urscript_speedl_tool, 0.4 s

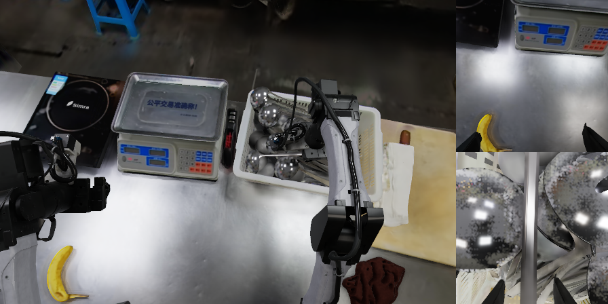R 214 744 370, -3 100 9, -9 -9 99, 42. L -314 594 210, 1 88 47, 100 -1 0, 92. Camera 903, -1 89 45, 100 1 0

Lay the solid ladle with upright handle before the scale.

speedl(in_tool([0.001, 0.000, 0.019, 0.01, -0.01, 0.01]), a=5) # right
rq_move(153) # right
speedl(in_tool([0.000, 0.000, 0.000, 0.00, 0.00, 0.00]), a=5) # left
rq_move(0) # left
